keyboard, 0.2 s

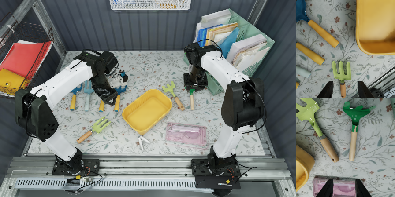R 192 701 518, 0 100 8, 100 0 -2, 31. L -191 684 453, 9 100 0, 65 -6 -76, 36. Camera 840, -2 83 56, 100 3 0

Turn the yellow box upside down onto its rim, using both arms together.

L> d41 r6 w32 k2
